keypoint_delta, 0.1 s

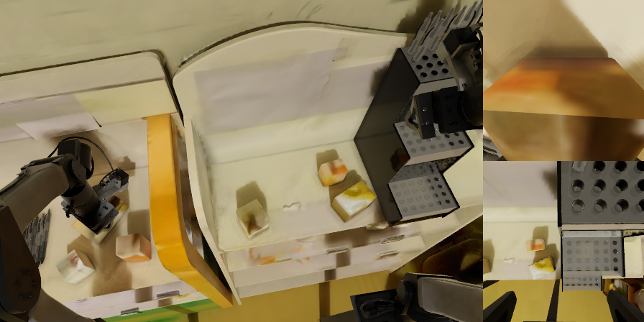R 309 452 329, -6 87 49, 99 -2 16, 92. L -399 748 254, -15 99 -5, 83 10 -55, 62. Camera 777, -5 88 48, 100 5 0

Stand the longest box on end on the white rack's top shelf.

L499500499479497512521503484
